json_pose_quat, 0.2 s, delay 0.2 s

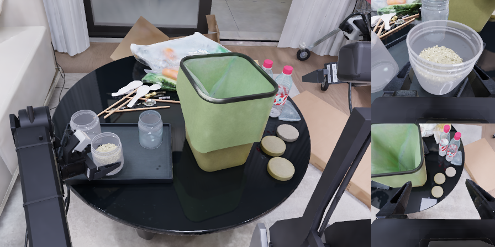R 417 -156 369, 74 18 -65, 23 -97 0, 100. L 429 368 61, 63 -74 -25, -76 -65 1, 86. Camera -130 191 719, 73 -5 -68, -1 -100 6
{"right": {"position": [0.417, -0.156, 0.369], "rotation": [0.048, -0.901, -0.107, -0.418], "gripper": 0.100}, "left": {"position": [0.429, 0.368, 0.061], "rotation": [0.260, 0.718, -0.330, 0.555], "gripper": 0.086}}

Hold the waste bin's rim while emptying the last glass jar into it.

{"right": {"rotation": [0.048, -0.901, -0.108, -0.418], "gripper": 0.101}, "left": {"position": [0.429, 0.367, 0.063], "rotation": [0.260, 0.716, -0.332, 0.557], "gripper": 0.085}}
